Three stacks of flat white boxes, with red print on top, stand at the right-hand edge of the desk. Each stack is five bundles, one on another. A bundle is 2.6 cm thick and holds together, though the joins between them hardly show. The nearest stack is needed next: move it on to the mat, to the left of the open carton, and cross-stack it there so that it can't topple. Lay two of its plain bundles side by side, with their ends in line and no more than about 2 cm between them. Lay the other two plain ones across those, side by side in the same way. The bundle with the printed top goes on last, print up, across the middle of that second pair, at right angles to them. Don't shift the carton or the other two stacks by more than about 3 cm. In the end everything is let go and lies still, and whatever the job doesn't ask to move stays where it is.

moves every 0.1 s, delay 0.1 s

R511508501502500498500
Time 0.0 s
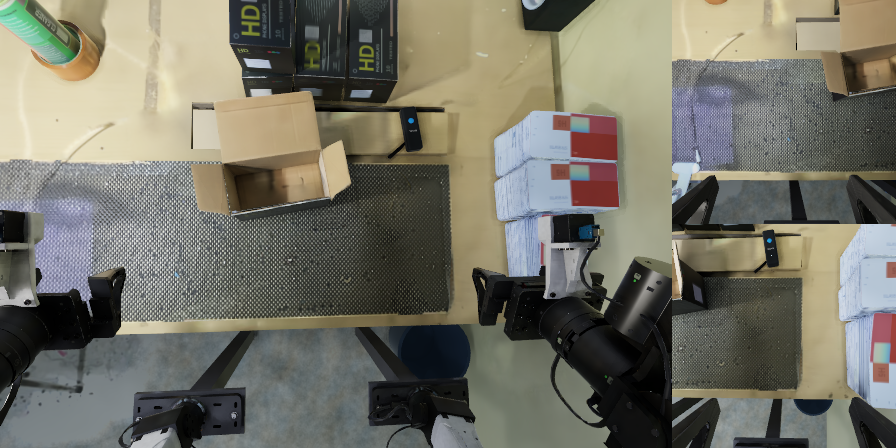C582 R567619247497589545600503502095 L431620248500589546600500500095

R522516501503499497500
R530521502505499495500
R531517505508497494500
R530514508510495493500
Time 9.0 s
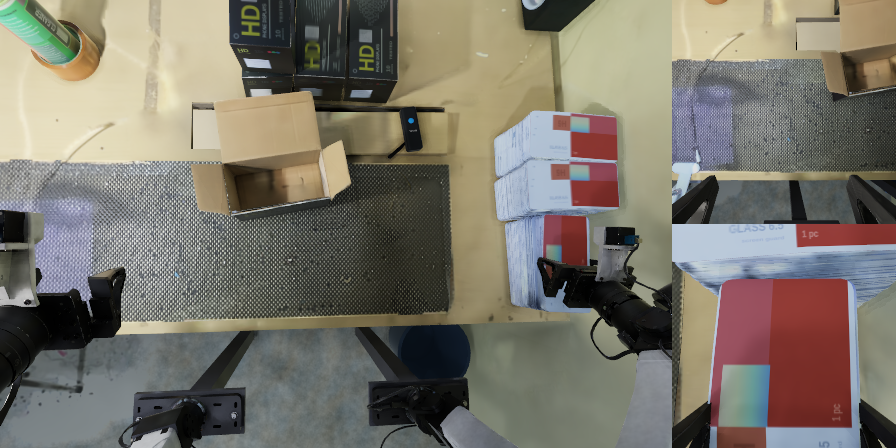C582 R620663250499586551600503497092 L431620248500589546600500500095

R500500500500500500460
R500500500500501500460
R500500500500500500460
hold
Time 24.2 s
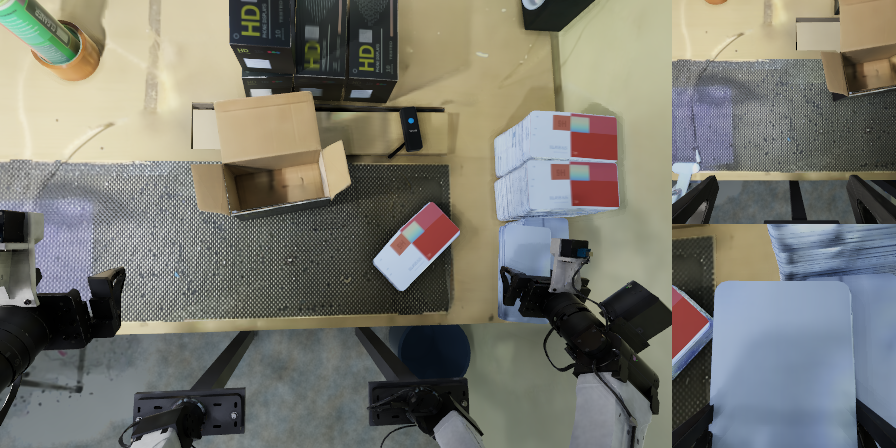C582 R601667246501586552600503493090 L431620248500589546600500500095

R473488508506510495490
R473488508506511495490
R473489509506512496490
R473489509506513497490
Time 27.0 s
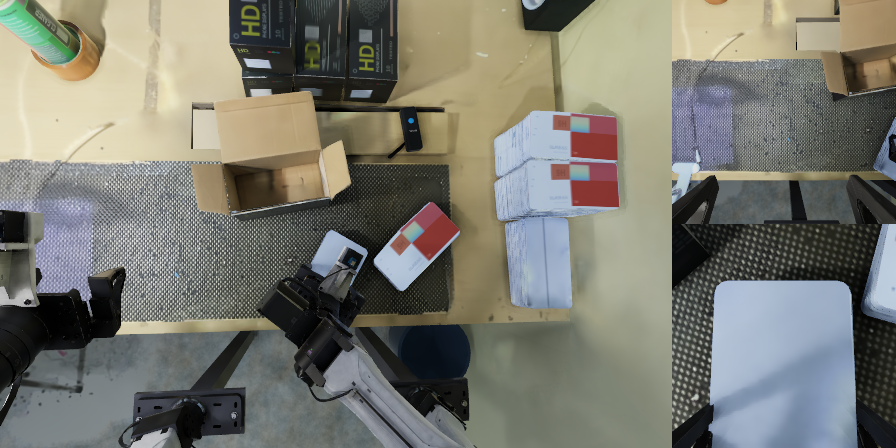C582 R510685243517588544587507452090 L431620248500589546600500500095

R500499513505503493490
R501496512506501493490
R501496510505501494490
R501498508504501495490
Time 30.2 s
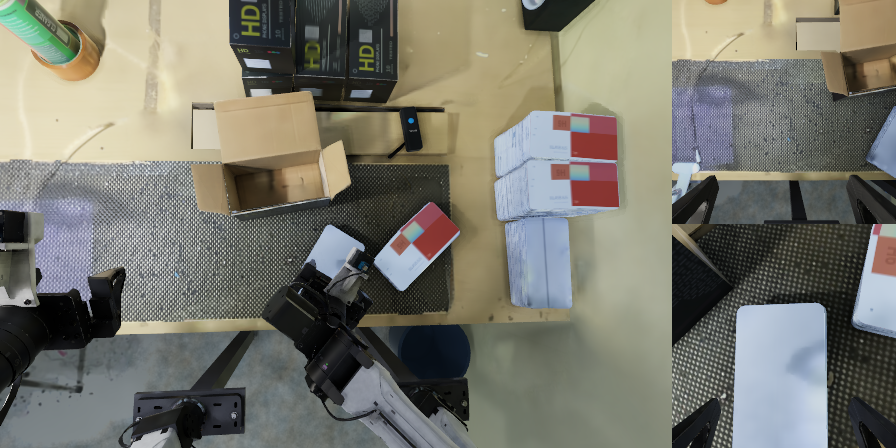C582 R514676245513585551585516451094 L431620248500589546600500500095

R541481507505489494500 L511509500501502499500
R540482506504488494500 L522518499501504498500
R540484506504487493500 L530525499502505498500
R539484506504487493500 L531522500505505497500
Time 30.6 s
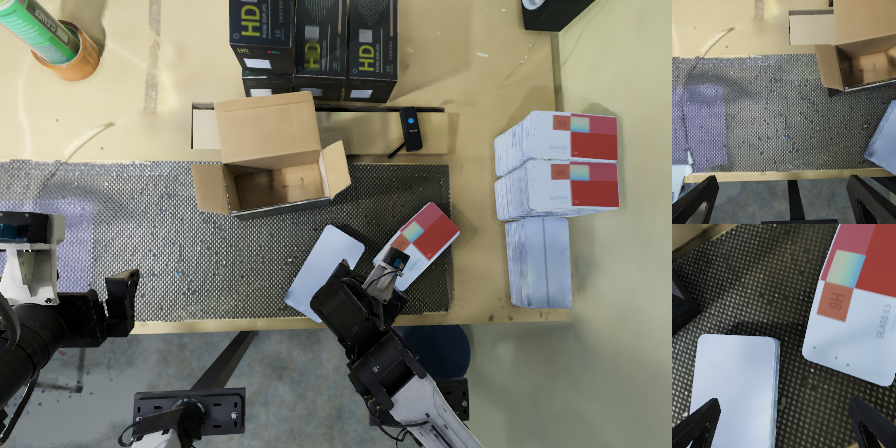C582 R528674245514584552588513455094 L435625247503590544600499496095

R539485506504486492500 L529520503507504497500
R539485506504486492500 L529520505507503497500
R539485506504486492500 L530520507507503497500
R538485506504486492500 L530520507507503497500
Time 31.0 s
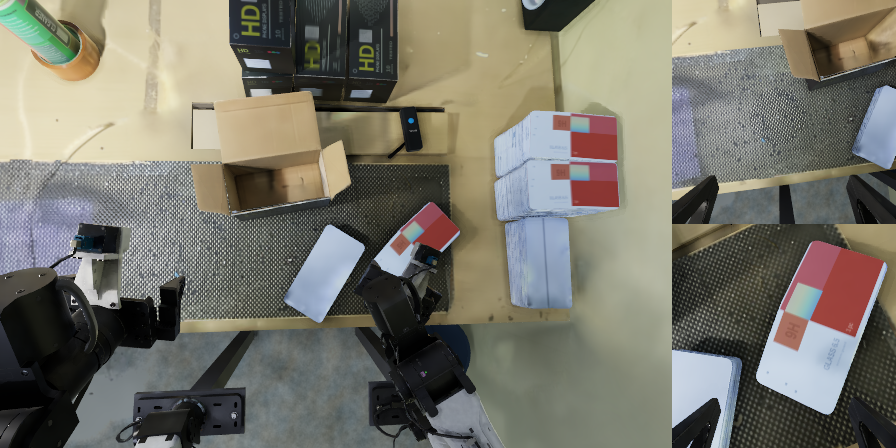C582 R543672246514584553592509462094 L447634246509589545599496487095

R538485506504485492500 L528520507507502497500
R538485507504485492500 L529519507507502497500
R537485507504484492500 L529519507507502497500
R537484507504484492500 L529519507508502496500
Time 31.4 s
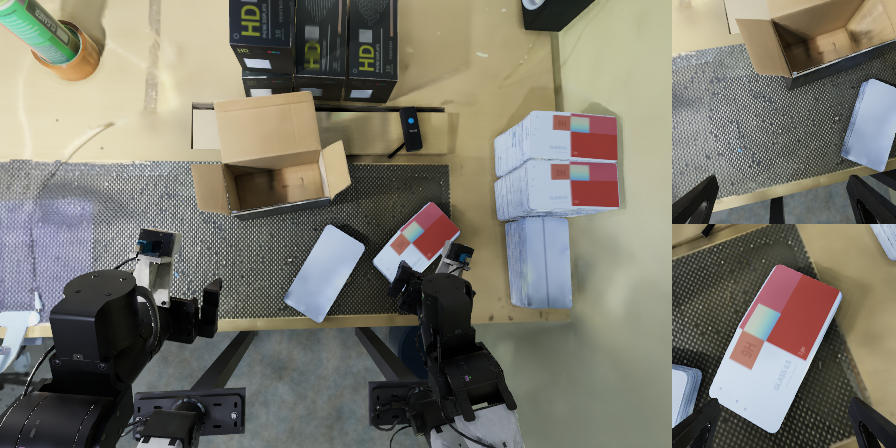C582 R557670246514584553595504468094 L458643246515588546598494480095

R536484507504483491500 L529520507508502496500
R537484507505483491500 L530519508508502496500
R537482509506483491500 L531518509508502496500
R537481511506483490500 L531518509508502495500
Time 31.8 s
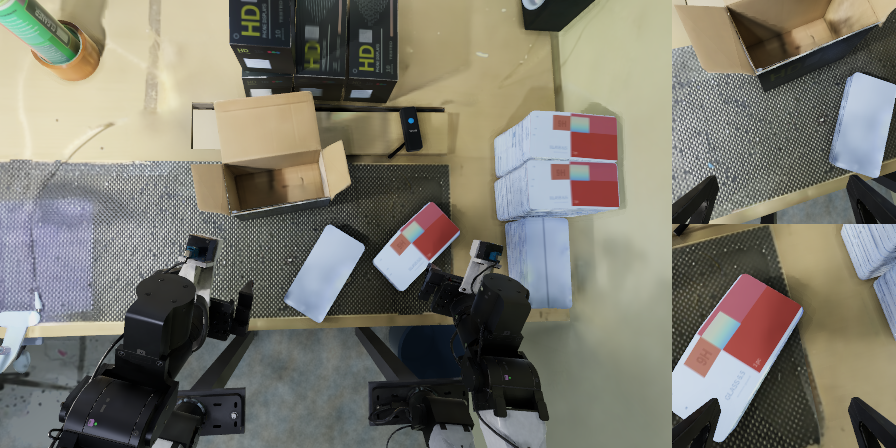C582 R570670245513584552597500476094 L468652245520586547596492473095

R538479513506482489500 L531520509507502495500
R539477515507481488500 L531521509507502495500
R541475516508482489500 L532522509506502496500
R542475515507484489500 L533522509506503495500
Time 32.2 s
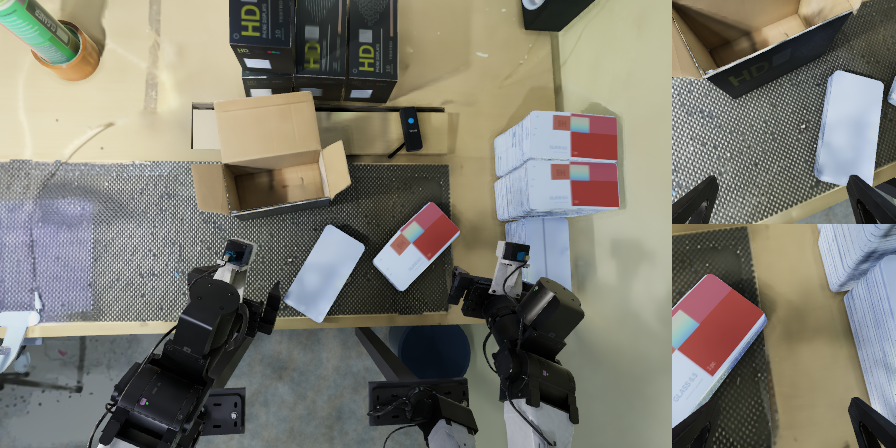C582 R583670245511584553599496486094 L478661245526584548594490467095

R542476515507485489500 L533521510507503495500
R543477514507485489500 L533521509507503495500
R543479513507485489500 L534520509507503495500
R543479513506485488500 L534519509507502494500
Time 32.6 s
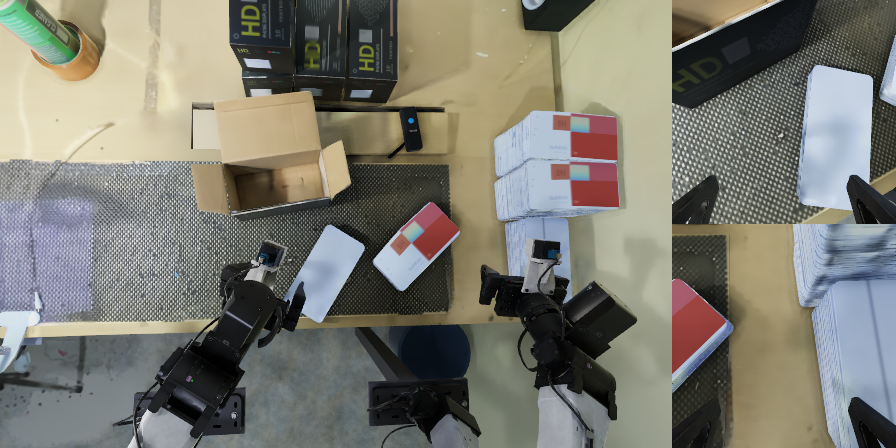C582 R599668247508583555600493495094 L490671245532582548591489459095

R530480513506487489500 L524511510506500495500
R527483512505491491500 L522507509505501496500
R525487510504494493500 L521504509504501498500
R527489509503496494500 L521506506503502499500
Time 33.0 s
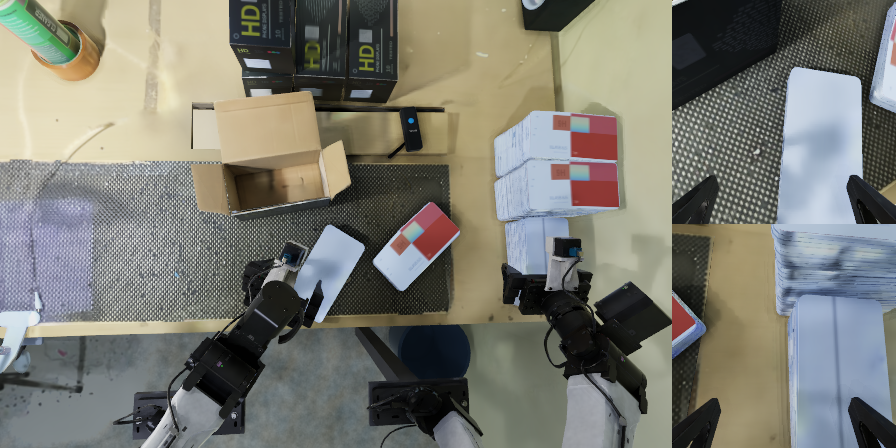C582 R606667248507582556599490502094 L497676246535580548589488456095

R522488507503497494500 L516503506
R519488507503498495500 L515497508503501498500
R517488507503499496500 L515494509503501498500
R518489507503500496500 L516495508502501499500
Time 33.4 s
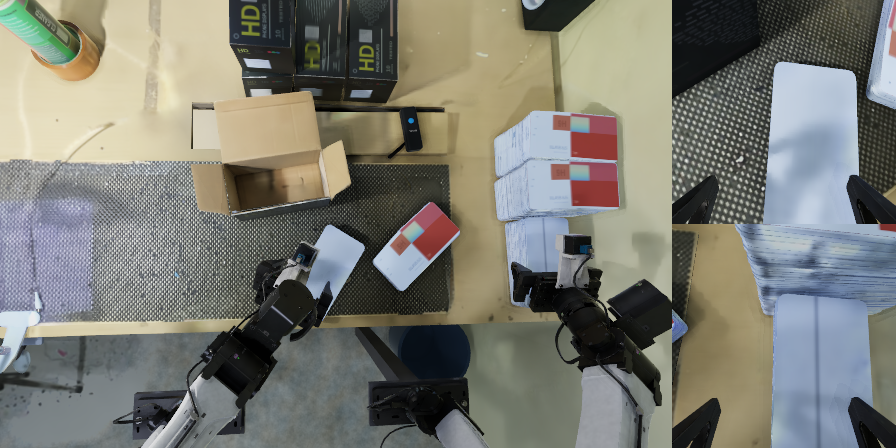C582 R611668249507583556599489503094 L501679246536581546588488453095

R516490506503500496500 L514497507
R515490506503500496500 L512498506501501500500
R516489506503500496500 L511499505
R517489507503500496500 L512498505501501500500
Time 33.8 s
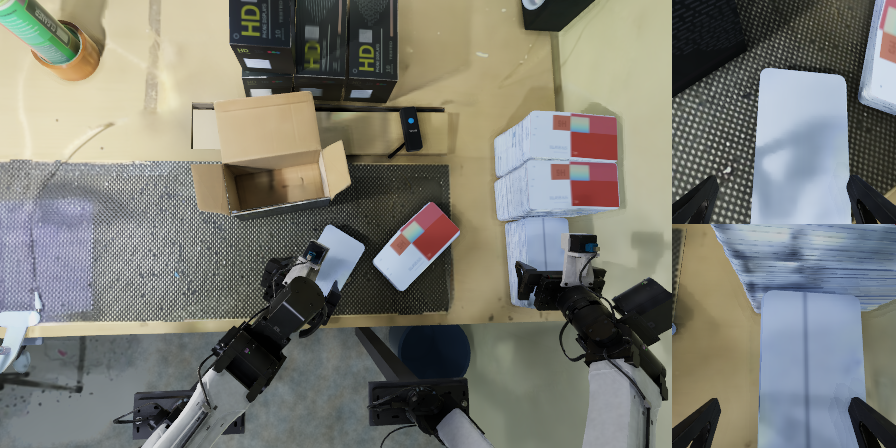C582 R614670249507583555600491501094 L504680246536582545587488451095

R515488506503500496500 L510498505
R512487506503499495500 L507497505
R509487506503499495500 L504496505
R508486506503499495500 L503496504
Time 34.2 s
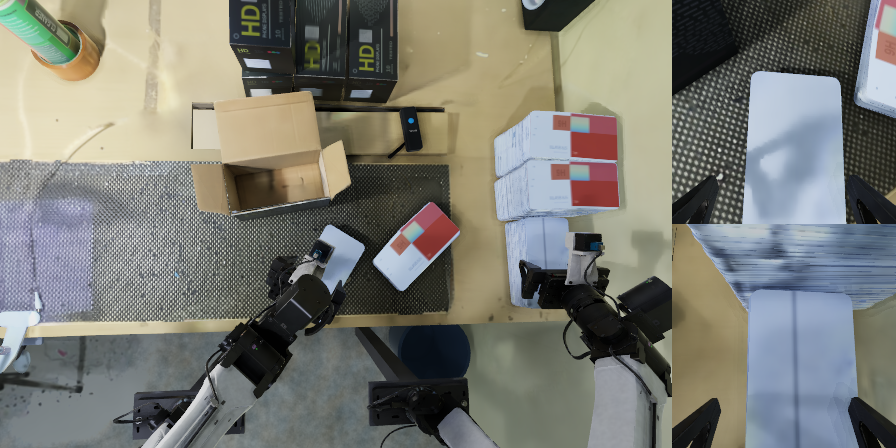C582 R616670250507584554600492500094 L506680247537582544586488450095

R508486506503499495500 L503496504
R508486506503499495500 L503496504
R507489505503499496500 L503497504
R504492503502499497500 L502498503
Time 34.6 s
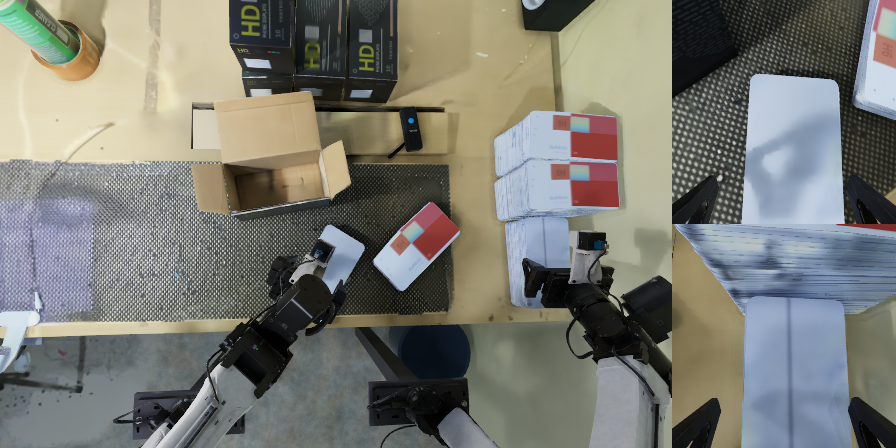C582 R617668251508583555599490500094 L507680247537582544586488450095

R502495501 L501499502
R502496501
R501496500
R501496500
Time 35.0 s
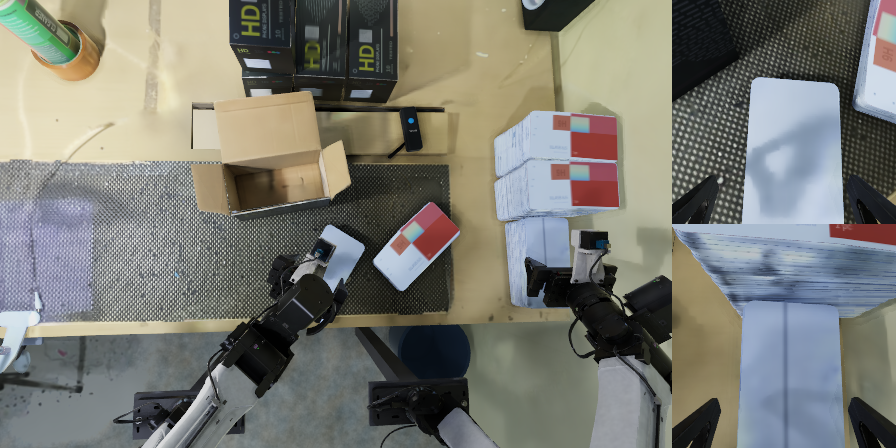C582 R618668251509582556599488501094 L507679247536582545586489451095

R500497500
R500497500
R500497500
hold
hold
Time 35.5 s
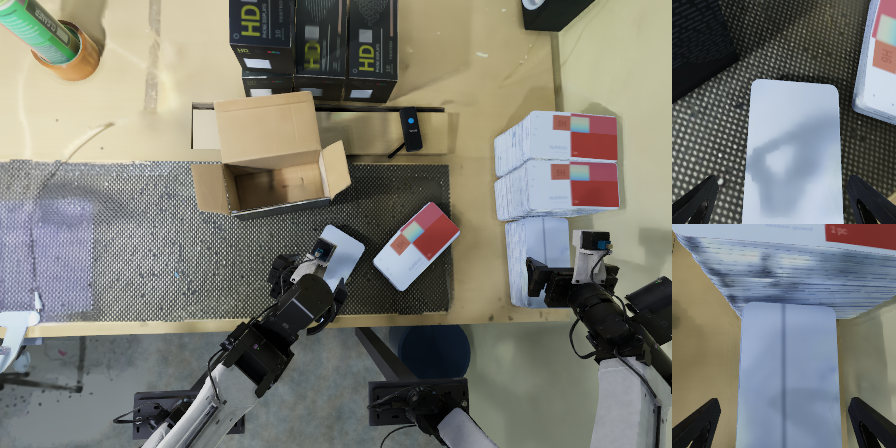C582 R618667251510582557599488501094 L507679248537581545586489451095

hold
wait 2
R500509500498500502500 L504511501498501502500
R500516500497500504500 L507519501496502504500
R499521500496500505500 L508522500495502505500
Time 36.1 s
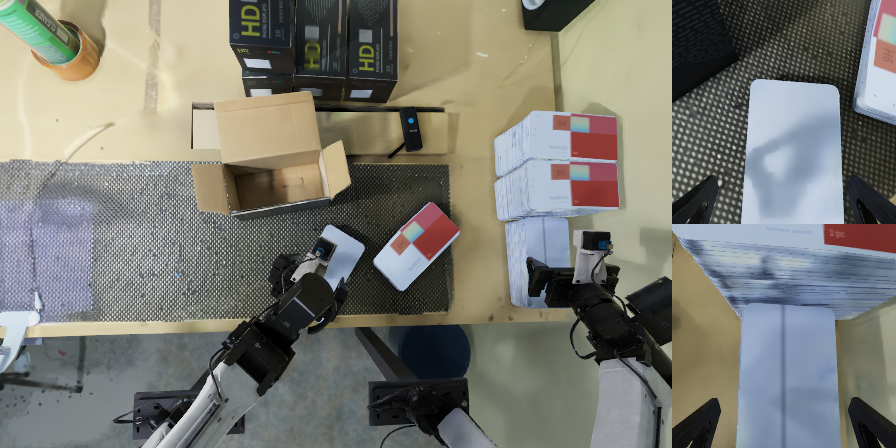C582 R618667251510582557599488501094 L508681248536582544586489451095

R499525500495500506500 L504518499496501504500
R499525499495500506500 L502513499497501503500
R499519499496500504500 L500508499
R500513499497500503500 L500505499
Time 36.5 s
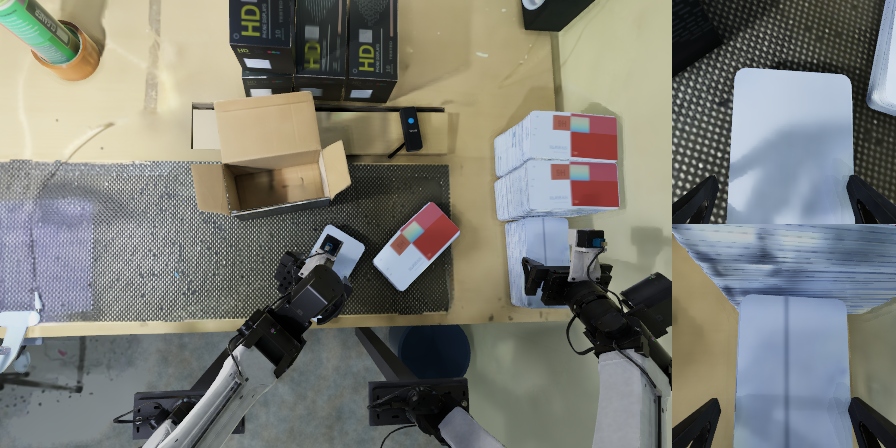C582 R618671251507584554600491501094 L509687248533585540586490450095

R500510500 L499503498
R500509500 L498503498
R503511499498501502500 L502503495499502501500
R506512498498501503500 L505504493499503501500
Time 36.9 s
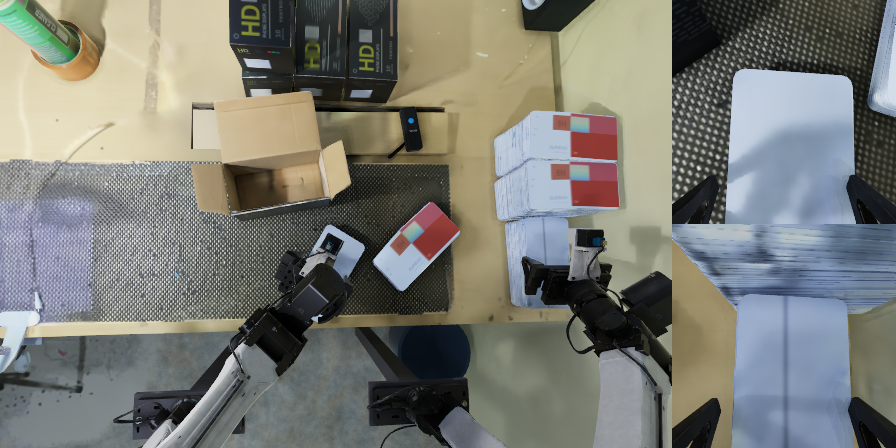C582 R618671251506584554600492501094 L510687248533586540586490450095

R508510498498502502500 L506504492499503501500
R507510499498501502500 L504507494498503502500
R504511500498501503500 L502509495498502503500
R503514499497501503500 L501509496498501503500
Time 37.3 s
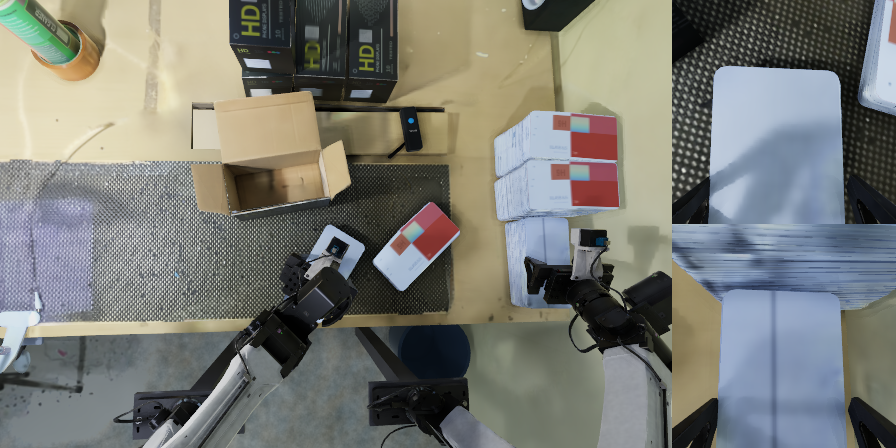C582 R621673251506584553600493500094 L512688247533586539585490448095

R502513498497501503500 L501507496
R501509498498501502500 L500504496
R500506498499500505500 L499502497502501505500
R500504498499500509500 L498500498505501509500
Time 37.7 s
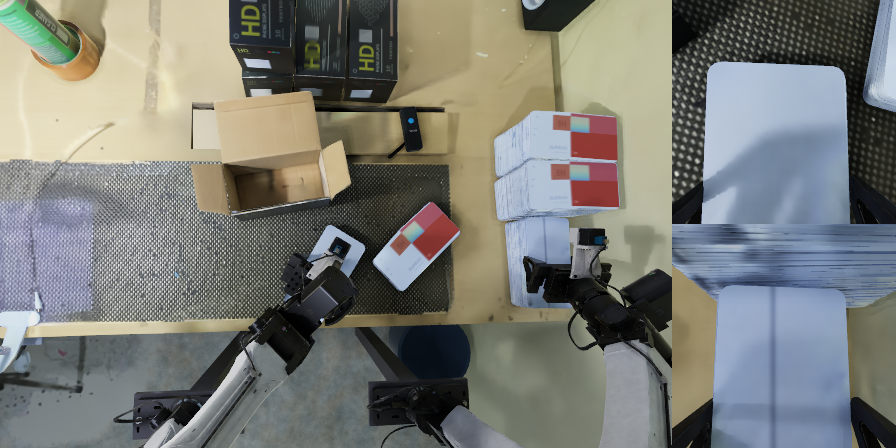C582 R621675251505585553600495500094 L512689247532587539585492448095

R499505498499500509500 L498500498504501508500
R496506498499500507500 L496501499502501506500
R492508497498500506500 L494502499501500504500
R492509497498500505500 L493503499500500504500
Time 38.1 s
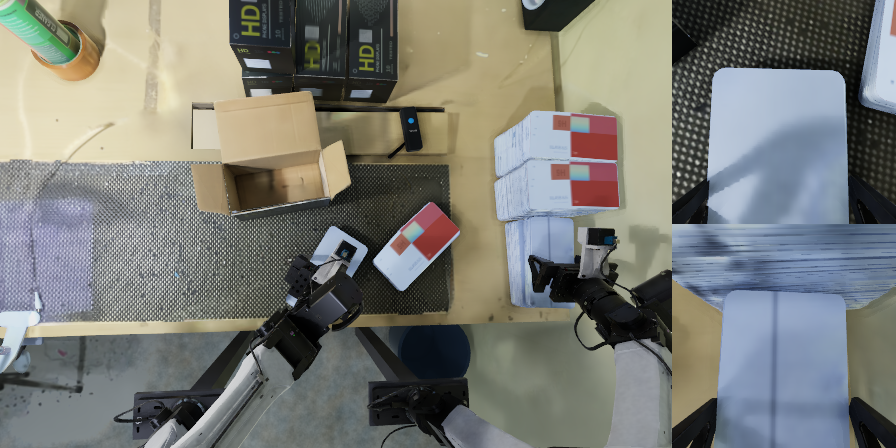C582 R623674252502584554600498499094 L513689247528586542585498447095

R493509497498500505500 L494503498500500504500
R493509497498500505500 L494504497499501503500
R494508497498500504500 L495503497499501503500
R495506497498500503500 L496503498
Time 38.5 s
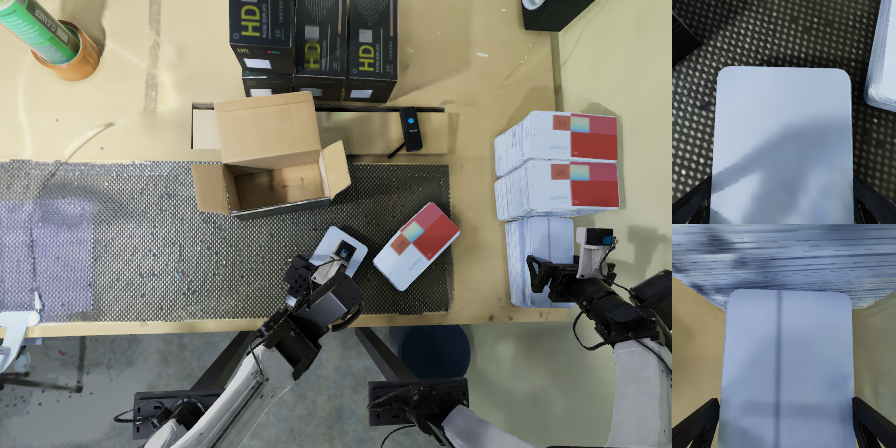C582 R622674252500584553600500499094 L512689247527587542585499447095

R496504497 L497502498
R496504497 L498501499
R497504498
R498503498
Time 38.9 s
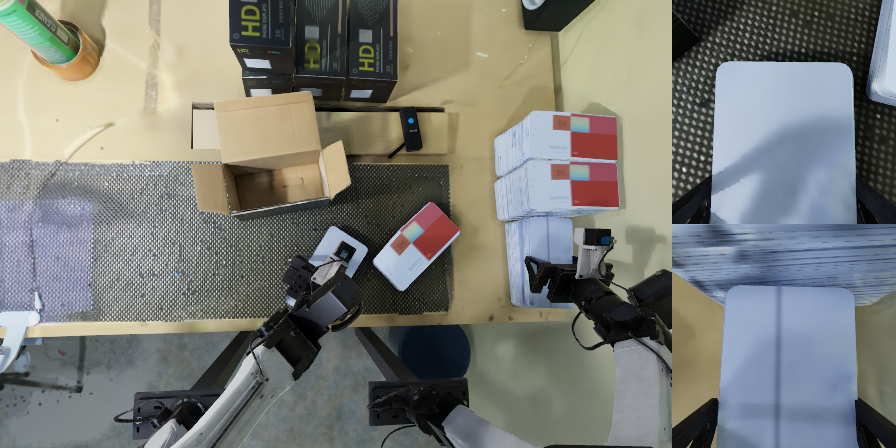C582 R622675251499585553600501499094 L512689246526587542584500446095

R498502499
R499501499
hold
hold
R499501500500500500460 L500500500500500500460
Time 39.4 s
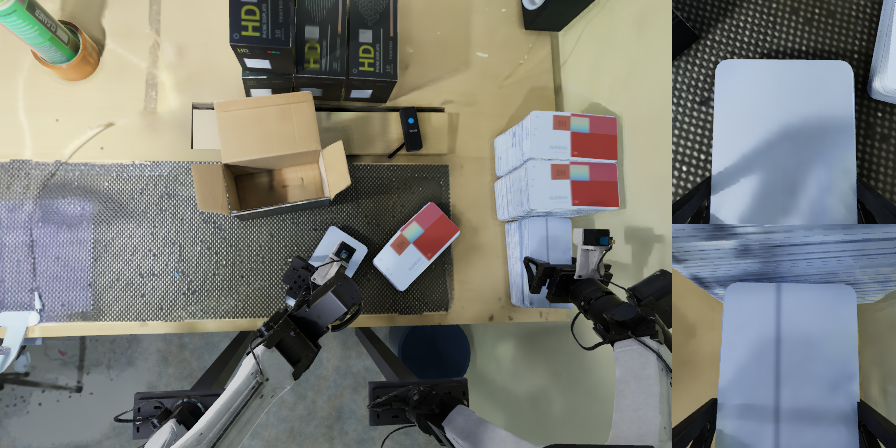C582 R621675251499585552600502499094 L512689246526587541584500446095

R499501500500500500460 L500500500500500500460
R500501500500500500460 L500500500500500500460
R500501500500500500460 L500500500500500500460
R500501500500500500460 L500500500500500500460
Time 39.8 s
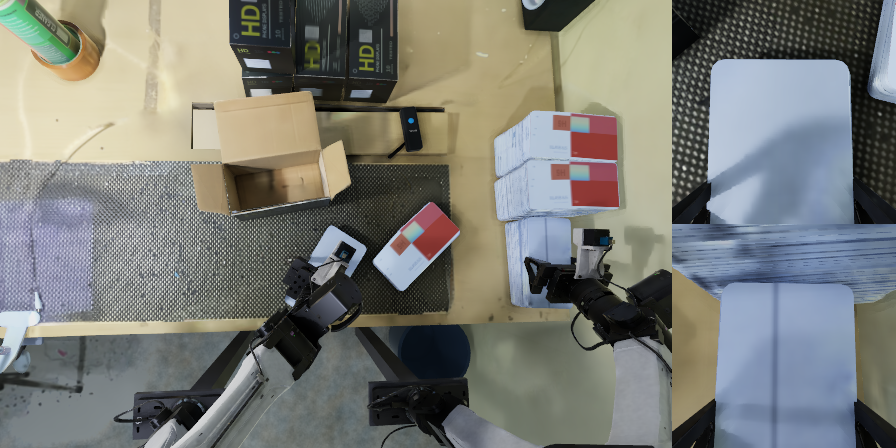C582 R621675251498585552600502499090 L512689246526587541584501446090

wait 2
R498487496502501496490 L499486500503500496490
R497473492505502492490 L498471500506500492490
R486471491505504493490 L486468499507498493490
R481469495506506493490 L478465500507496492490
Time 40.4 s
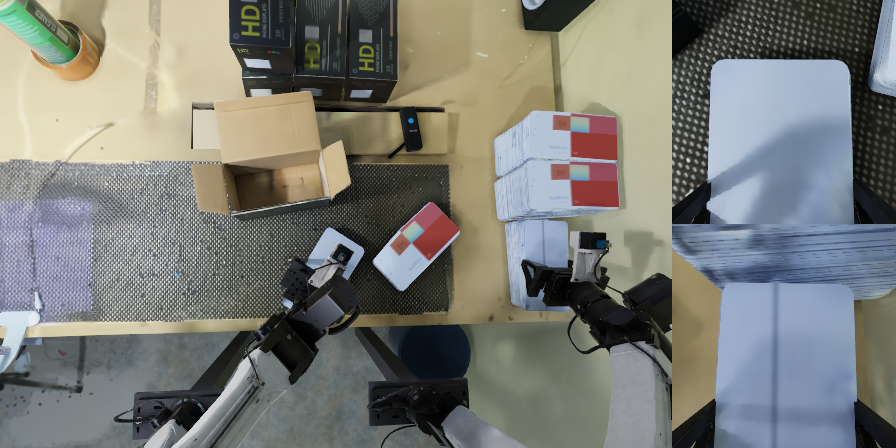C582 R618675249499585552600502499090 L510688244526587542584500446090

R479474502506507493490 L469473503506494494490
R476480506505507495490 L462482503505493496490
R477484509505507495490 L460487501504493498490
R480484509506509494490 L461488500504493498490
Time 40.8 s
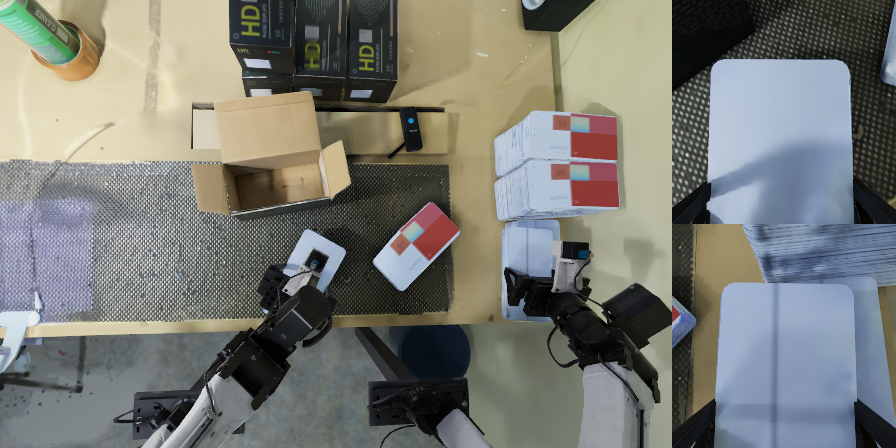C582 R607673245500586552600503495090 L499682243525585546588500452090

R481483509507509494490 L463486501504494497490
R482481510507510493490 L463486502504494497490
R483481512507510494490 L463487501504495497490
R482481512508510494490 L463489500503495497490
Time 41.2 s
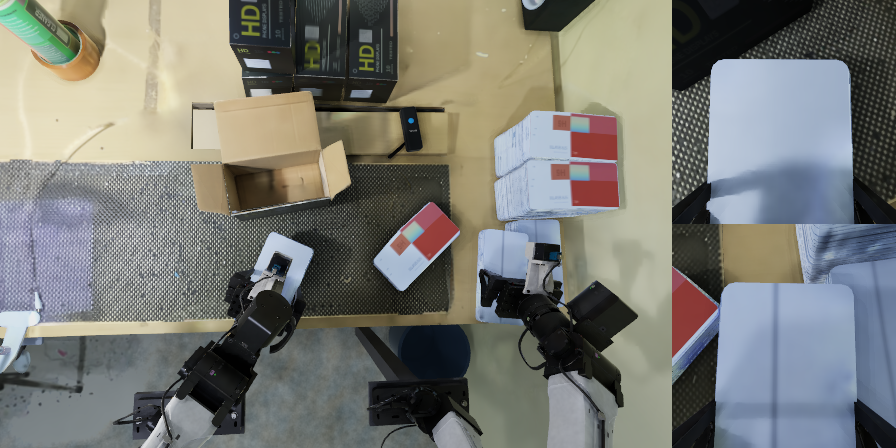C582 R595674244501586550599505491090 L484680242520585549592502460090

R482482512508510494490 L464490498503496498490
R481482512508511494490 L464490498503496498490
R482481513508512495490 L465490498503497498490
R482481513509513495490 L464491499503497498490
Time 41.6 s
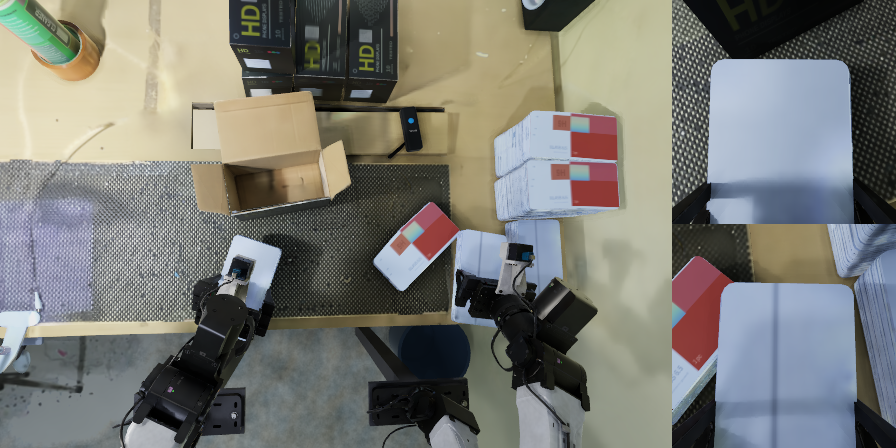C582 R583675244502587549599505487090 L469679240515585551595502469090

R482481513509513496490 L465492501503497498490
R481482513509513496490 L465493502503498498490
R482481513509514497490 L467493504504499498490
R480482512509514497490 L467493507504499498490
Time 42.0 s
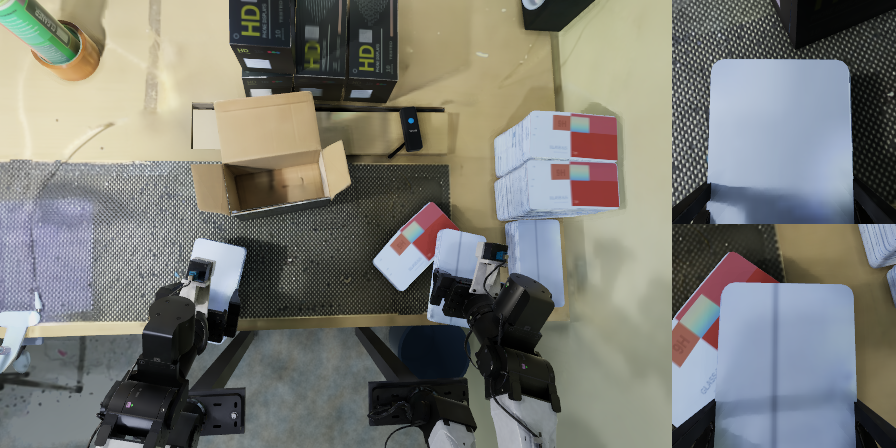C582 R572675244504587549598505483090 L454678239509585552598503479090

R480482512509515497490 L469493511505500499490
R479483511509515498490 L469492515505500499490
R479483511510515498490 L470492520506500499490
R479483512510515499490 L470489526508500499490
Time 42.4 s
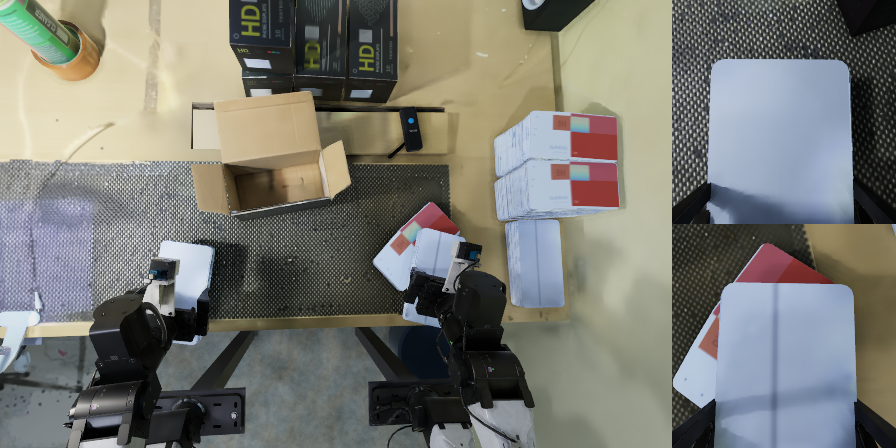C582 R560675244506588548597505478090 L441680238504587549599503487090

R479483512510515499490 L469483535511500499490
R479483513510516499490 L468479542513500500490
R477482515510516499490 L467479546514499501490
R476479518512516500490 L467481547514499501490
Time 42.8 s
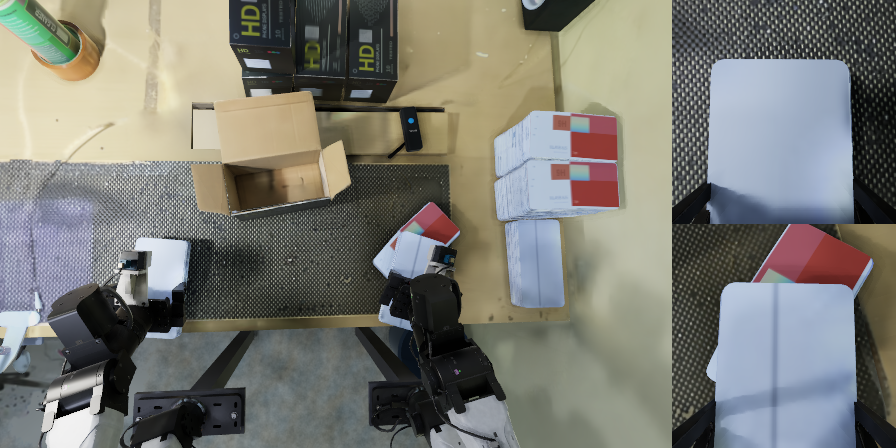C582 R549678241510589545596504472090 L428682242501588547600502494090

R474476521513517501490 L466482546513498502490
R474476522514517501490 L464482546513498502490
R472478521514516501490 L463482546513497502490
R472479520513515501490 L462483545513497503490
